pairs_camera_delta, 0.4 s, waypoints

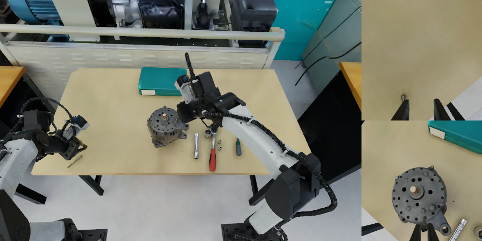R -1 -35 765, -50 2 87, 81 -34 48, 8. L -377 93 804, 30 13 95, 79 52 -32, 27. Camera 844, 2 -57 -82

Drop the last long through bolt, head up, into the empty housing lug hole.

R: position x=+21 y=-16 z=+28 rotation rx=+9.1 ry=+7.3 rz=-1.3 grip=-8 | L: position x=-73 y=+52 z=+17 rotation rx=-5.6 ry=-16.3 rz=+7.4 grip=-1
